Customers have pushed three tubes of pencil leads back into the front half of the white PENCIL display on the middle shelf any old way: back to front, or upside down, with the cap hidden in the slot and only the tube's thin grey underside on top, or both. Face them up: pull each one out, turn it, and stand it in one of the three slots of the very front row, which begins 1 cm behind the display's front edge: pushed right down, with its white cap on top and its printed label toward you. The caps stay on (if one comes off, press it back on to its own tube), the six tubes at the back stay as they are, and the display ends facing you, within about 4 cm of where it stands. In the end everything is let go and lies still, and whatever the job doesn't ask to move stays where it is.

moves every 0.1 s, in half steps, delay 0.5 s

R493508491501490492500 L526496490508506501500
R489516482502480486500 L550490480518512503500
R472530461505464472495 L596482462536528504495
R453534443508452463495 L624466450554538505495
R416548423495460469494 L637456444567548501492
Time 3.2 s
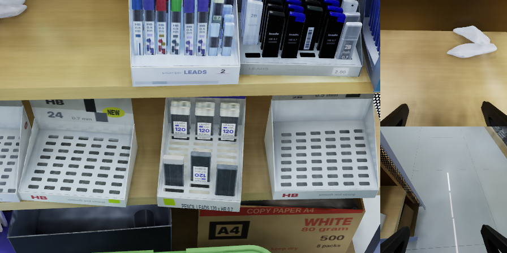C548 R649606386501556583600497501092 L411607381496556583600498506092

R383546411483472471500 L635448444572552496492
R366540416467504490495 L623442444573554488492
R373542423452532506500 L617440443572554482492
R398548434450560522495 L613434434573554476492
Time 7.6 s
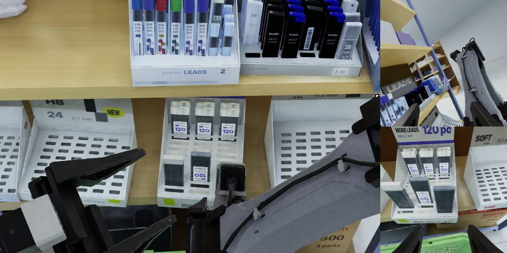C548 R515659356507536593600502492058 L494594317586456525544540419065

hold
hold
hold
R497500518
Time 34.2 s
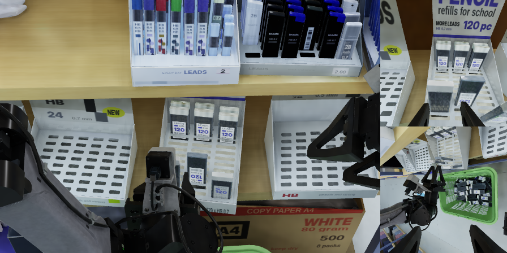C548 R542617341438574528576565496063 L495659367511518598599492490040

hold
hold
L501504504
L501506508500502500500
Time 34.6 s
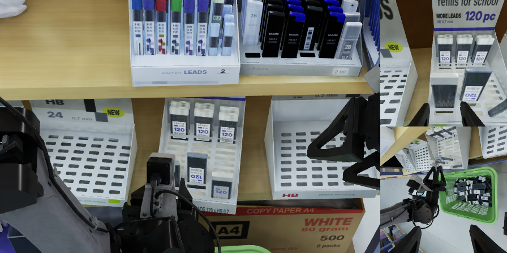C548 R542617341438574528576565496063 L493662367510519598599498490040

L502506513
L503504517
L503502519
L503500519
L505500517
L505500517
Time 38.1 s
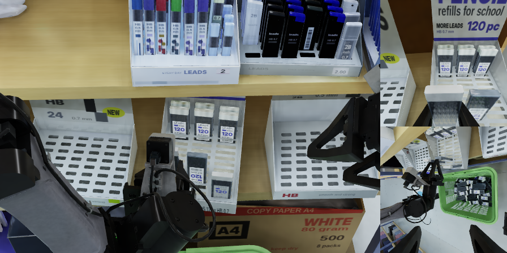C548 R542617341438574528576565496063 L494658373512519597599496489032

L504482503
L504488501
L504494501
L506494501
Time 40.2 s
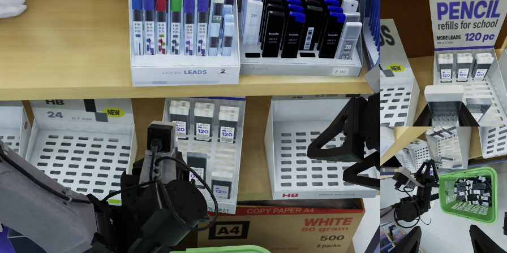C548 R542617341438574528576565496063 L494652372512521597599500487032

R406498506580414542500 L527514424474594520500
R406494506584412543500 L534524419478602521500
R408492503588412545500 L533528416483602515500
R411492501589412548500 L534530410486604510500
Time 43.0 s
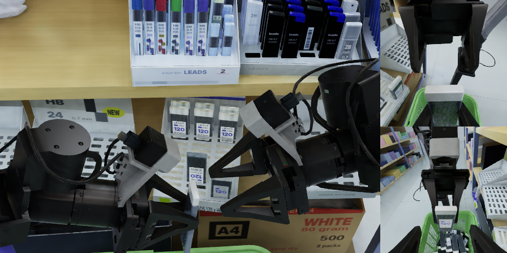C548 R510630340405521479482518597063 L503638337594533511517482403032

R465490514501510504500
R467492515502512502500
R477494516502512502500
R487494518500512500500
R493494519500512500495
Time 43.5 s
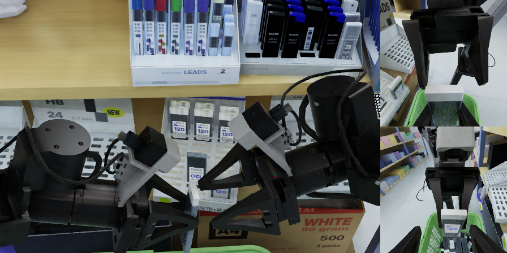C548 R506632337405520474478519596063 L503638337594533511517482403032

R495496515500510500495
R496496513500508500492
R496496513500508500492
R496496510498506500492
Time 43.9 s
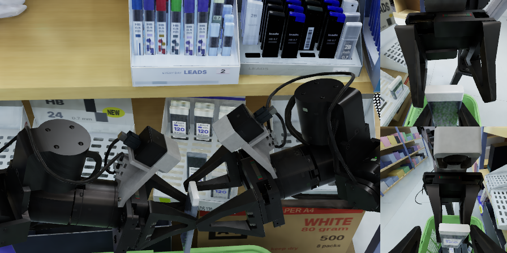C548 R502632336405519475478518596063 L503638337594533511517482403032

R497496508498504500492
R499498504500502500492
R500498502500502500492
R500496502502500502492
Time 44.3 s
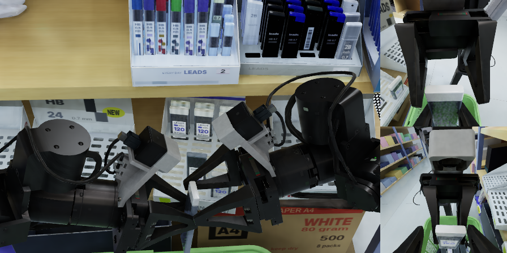C548 R501632337405519477480518596055 L503638337594533511517482403032

R500496500502500502492
R500498498502498502492
R500500498500498500492
R500500498500498500492
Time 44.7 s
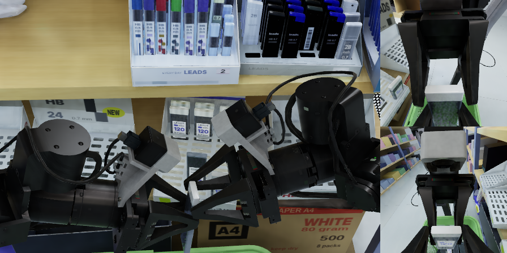C548 R501632339404519479483519597043 L503638337594533511517482403032

R500500498500498500495
R500500498500498500495
R500500498500498500506
hold
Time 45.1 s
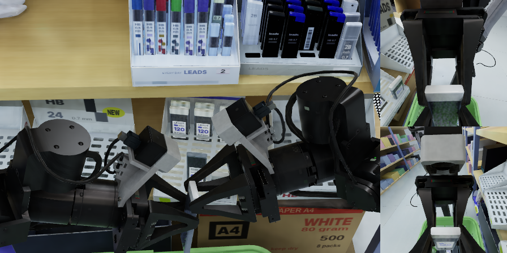C548 R501631339404519480483518597033 L503639337594533511518482403032

hold
hold
L500502500500500502522
L500500500500500502522
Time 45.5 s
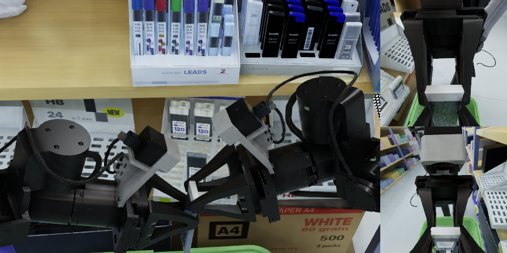C548 R501631339404519480483518597032 L503639338594533511518482403032

L500500500500500500514
hold
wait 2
L488496498
L476490498
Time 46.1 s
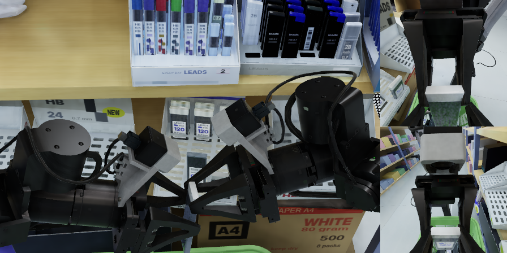C548 R501631339404519479483518597032 L503639337594533511518482403053

L464486496
L459490493
R511504506497514493500 L458496487499504504500
R521508510493526485500 L458502483497506506500
R543516520485548471500 L477516490499498506500
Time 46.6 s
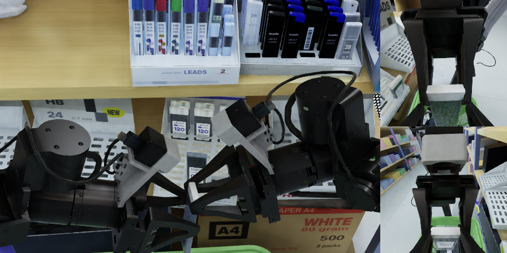C548 R501631339404519479482518597032 L503638337594533511518482403053

R560532529477568457500 L496528501501490506500
R577548534468580448500 L515544519505472505496
R587560539463588441500 L524554537508456501500
R600560546464594439500 L525548553513440496494
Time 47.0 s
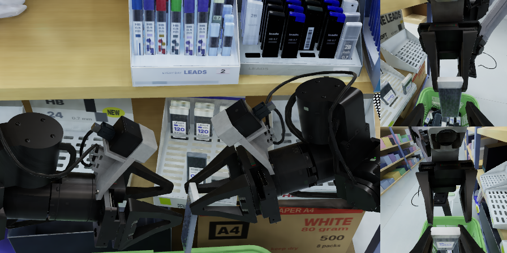C548 R502631338404520480483518597032 L497634338594530515521483404053

R610558547466598439500 L523532569518430489500
R604552542471588446500 L518510574523422482495
R597544539477578456500 L511500577524416476500
R572530533487556469500 L503494578527412472500
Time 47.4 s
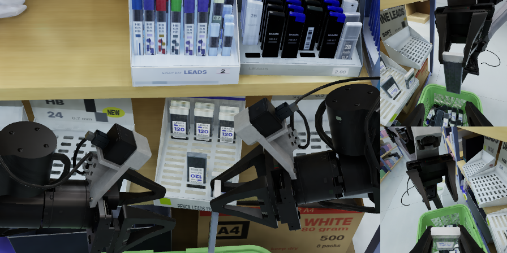C548 R510631340406533503511524597032 L496638338592533520526486404051

R548516527495538483500 L497490579530408469500
R529502519499526492500 L490488580530410467500
R515492517502518498500 L492478580529414462500
R510486514504514501500 L499464577523434459500
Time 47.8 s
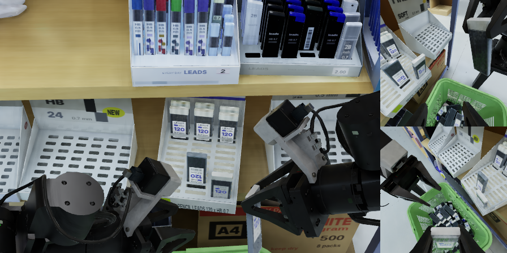C548 R522637343423557528551528581032 L501652343580539545550496414044

R508484514504512503500 L498466569517456460500
R504484511504510503500 L494470546509474469500
R503490507502506502500 L491476529506484479500
R501496504 L498476512505492485500
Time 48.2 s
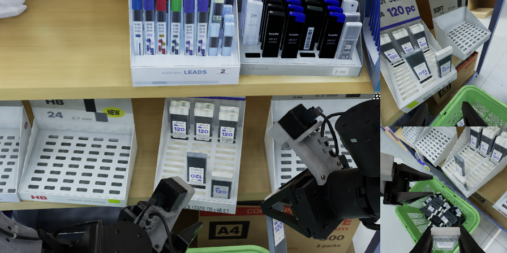C548 R528642344435567536565526571032 L501661352557530577578510438044

L501484508504494489500
L499488508503494492500
L499494508501496494500
L499498506
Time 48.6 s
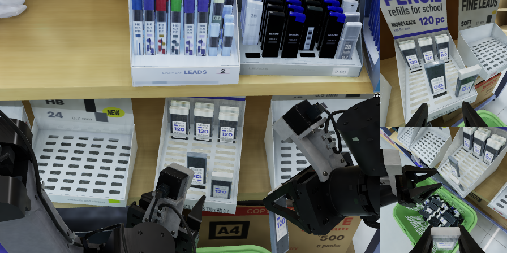C548 R529640346437566540569525568032 L502659360542518589590504456044

L499500504
hold
hold
hold
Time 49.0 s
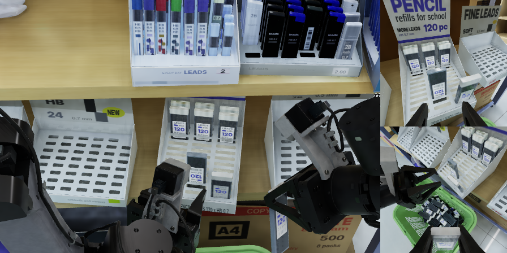C548 R530640346436566541569525568032 L502657361542515590591499458044

hold
L498504510
L499506518
L500508522
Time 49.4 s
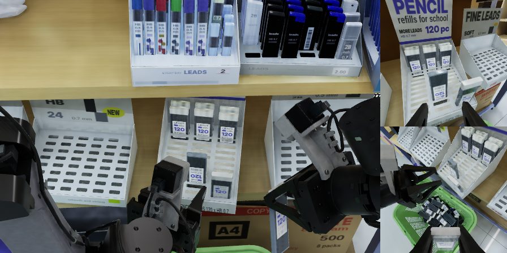C548 R530640346436566541569525568032 L502656361541514590591498459044

L507506519
L515502517500508500500
L519498518500510500500
L522498514500512500500
L522498512500512502500
L521500508500512502500
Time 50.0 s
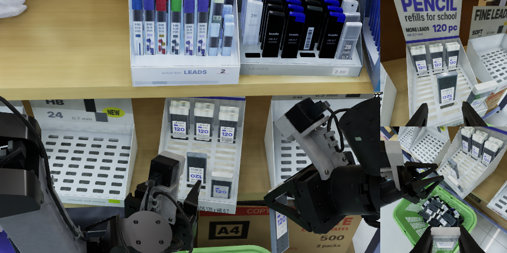C548 R530640346436566541569525568032 L500657365537514592593499463044

L521500508500510502500
L521502508500510502500
L521502508500510502500
L518502503500510502500
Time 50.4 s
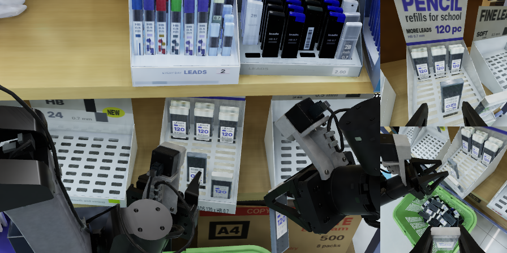C548 R530640346436566541569525568032 L500657369536514592593498463044

L515502496500510502500
L513500494500510502500
L513500494500510502500
L513500494500510502500
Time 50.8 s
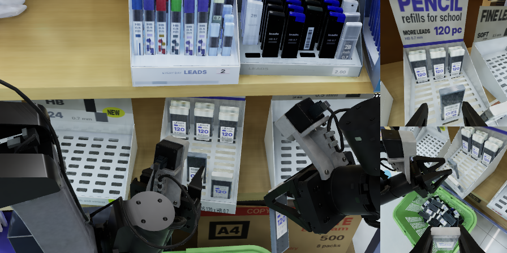C548 R530640346436566541569525568032 L501657372537514592593498463044

L511500494500508502500
L509500495500506500500
L507500497
L505500497
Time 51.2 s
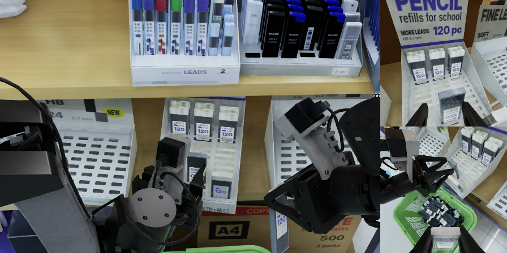C548 R530640346436566541569525568032 L502658372537514592593498463044

hold
hold
hold
L502500502
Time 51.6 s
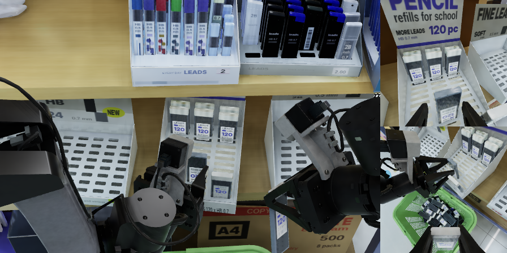C548 R530640346436566541569525568032 L503658372540514591592499460044

L503500507
L507498509
L506498513500502500500
L504500515
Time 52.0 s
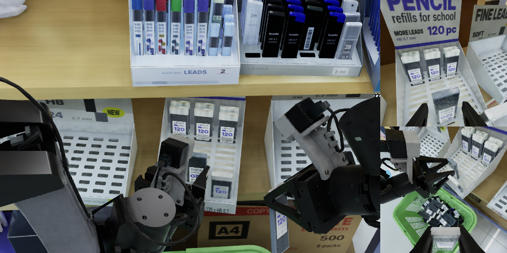C548 R530640346436566541569525568032 L503658372541514590591498459044

L504502515
L506502515
L506498515
L502498513
L501498508
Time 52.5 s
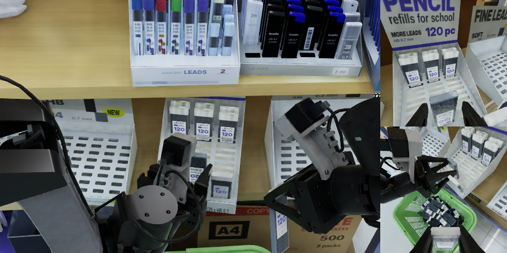C548 R530640346436566541569525568032 L504657373541514590591498459044

L501500504500500502495
L502500502500500502495
L500500502500498502492
L498502502500498502492
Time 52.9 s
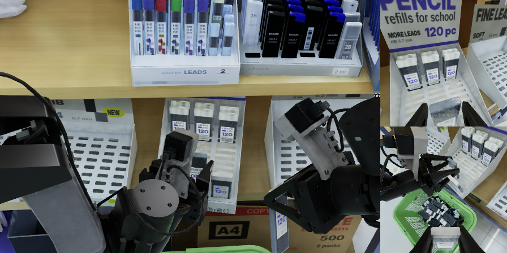C548 R530640346436566541569525568032 L505657375541514590591498458044

L498502502500498502492
L498504502500498502492
L498502502500498502492
L498504502500498502495
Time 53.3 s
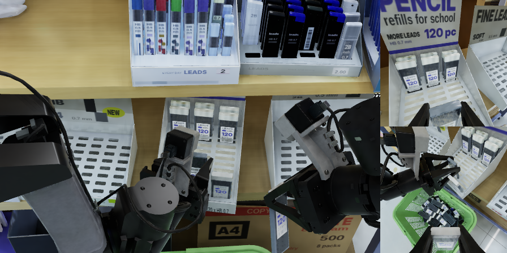C548 R530640346436566541569525568032 L505657375542514590591498458038

L498504502500500502506
L498504502
L498504502
hold
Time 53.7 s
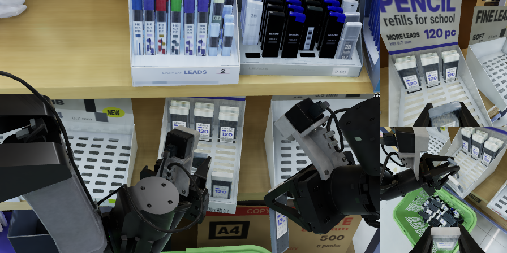C548 R530640346436566541569525568032 L505657375542514590591498458032

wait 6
L498494500
L498486498
L498480498
L496472497
L498466498
L498460498
L500456498
L500452498
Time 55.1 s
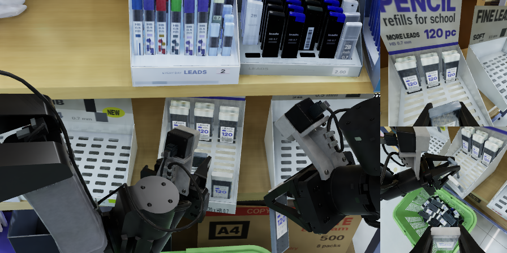C548 R530640346436566540569525568032 L505657376542514590591498458032

L502450498501500494500
L504448499501500492500
L504448499501500492500
L504448499501500492500
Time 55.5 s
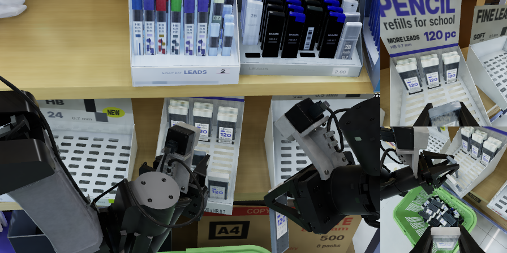C548 R530640346436566540569525568032 L505656376541516590591501458032

L504456499501500492500
L504462499501500492500
L504468499502500490500
L504468499504500490500
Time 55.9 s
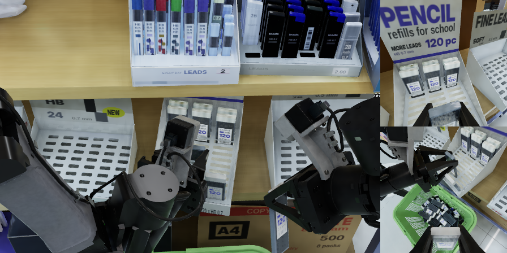C548 R530640346436566540569525568032 L504652376541517590591502458032

L504468499504500490500
L504468499504500490500
L504470499502500490500
L504474499501500492500
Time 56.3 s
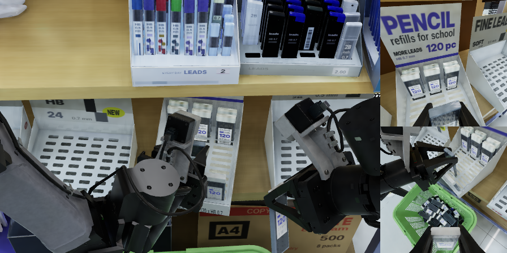C548 R530640346436566540569525568032 L504650376541517590591502458032

L504486499
hold
L500504498
L500504498
hold
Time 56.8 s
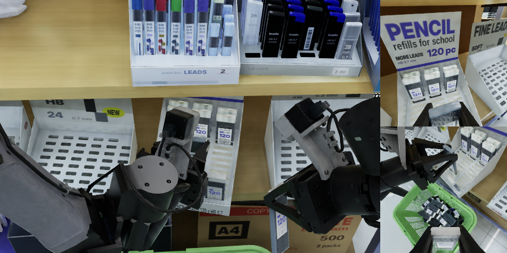C548 R530640346436566540569525568032 L505647376542515590591500458032

hold
L494502487
L488500476
L481500466
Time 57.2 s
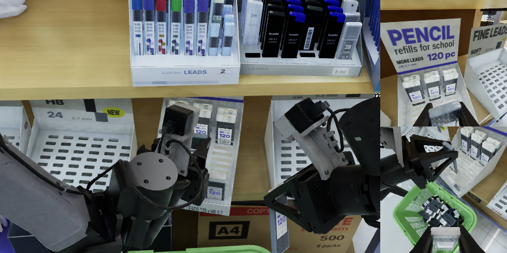C548 R530640346436566540569525568032 L505646376542514590591499458032

L476502461
L470508462
L468512462499496506500
L468512462499496506500
L468512460499496506500
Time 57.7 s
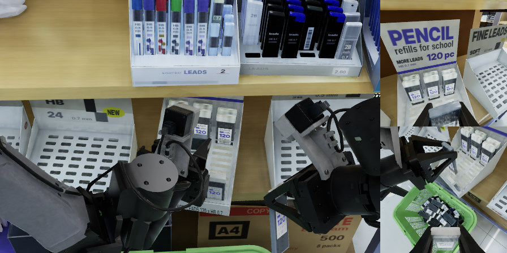C548 R530640346436566540569525568032 L505645374542514590591498458032

R489498502501508494500 L455498456497494493500
R477494506502516490500 L441482451493492483500
R461488512495540479500 L412454458491488460500
R454470522493568472500 L391434471488484441500
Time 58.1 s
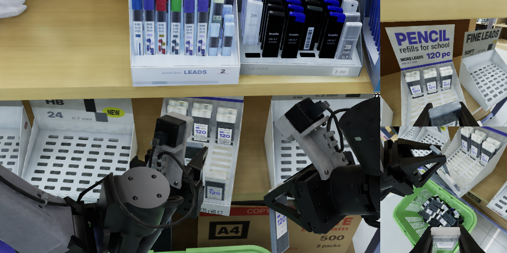C548 R530640346436566540569525568032 L503643368543513589590497457032

R449462538505590468500 L374430487489480431500
R459474550519604463500 L375434495492478430500
R467488561547600465500 L378442503494478430500
R471486572571590467500 L383444506493476432500
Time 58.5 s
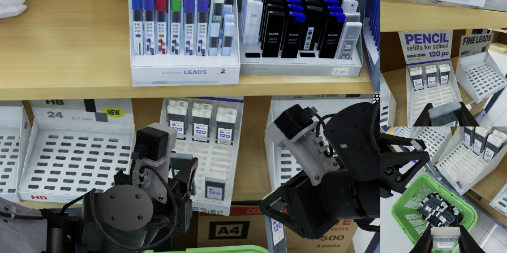C548 R527642345440570539570522568032 L499638360545510589589489457032

R474484579588578470500 L383442508496476430500
R472482582598568472500 L385440511496476428500
R483474576591556477500 L405454508498482441500
R491466563580544483500 L424464507498486451500
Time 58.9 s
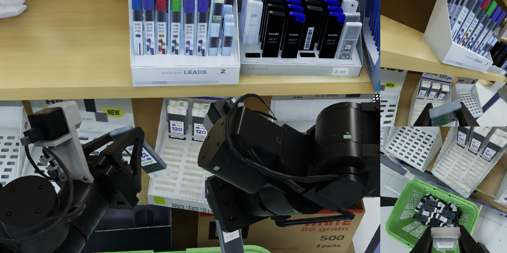C548 R510642347470580551590507542032 L480620357538494592578449465032

R513460557561528488500 L459484505498492473500
R525462557545514487500 L483494503500496490500
R531462542531506485500
R527466529521502483500
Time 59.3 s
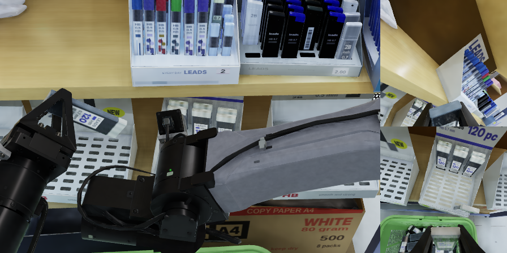C548 R499648356506561579599485504032 L460607358522483596552419474032

R520472512517498483500
R517474505515496482500 L504498501
R517476505515496482500 L504498501
R517476505515496482500 L504498499
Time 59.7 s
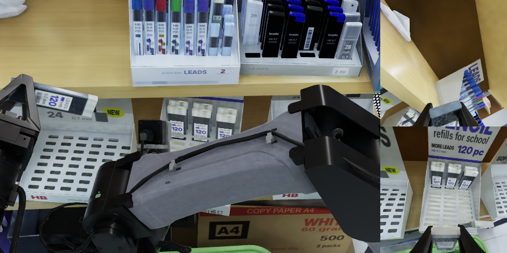C548 R496649364519542589598486485032 L452604359513481597539411477032

R518480503511498484500 L506498499
R518484503509498483500 L506498499
R516488501505498485500 L506500499
R512494500502498486500 L506500499
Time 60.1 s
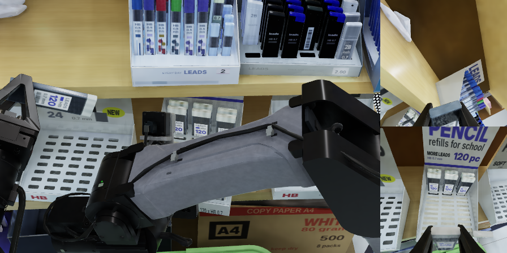C548 R497648366521539590598487483032 L452604359513481597539411477032

R509498497500500490500 L506500499
R505500497 L506500499
L504500499
R498504500
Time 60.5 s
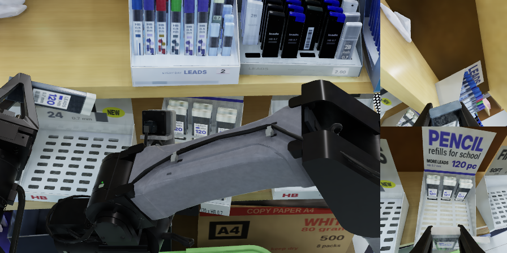C548 R498646367521534592597485483032 L451603359512481597538410477032

R494504499
R494502499
R494502499
R494500499
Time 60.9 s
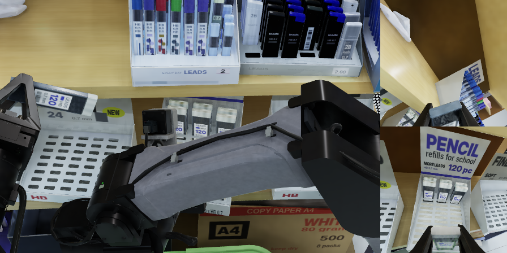C548 R500645367523532592597480483032 L452603359513481597539411477032

R494498499
R494498499
hold
hold
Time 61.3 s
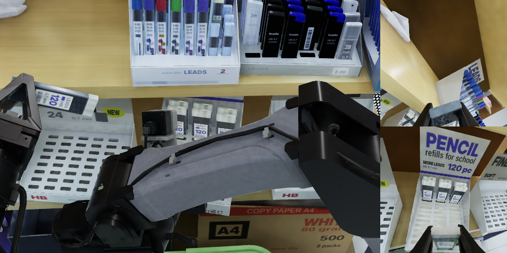C548 R500645367523532592596479483032 L452603359513481597540411477032

hold
hold
R498510502
R495518503
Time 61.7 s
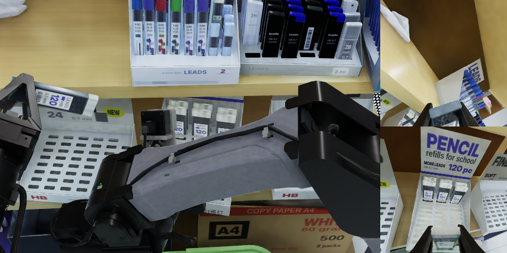C548 R499645367523532592596480483032 L452603359513480597540411477032

R497520506
R498520510
R500518512
R504520513
R506522511
R510522512
R512520514
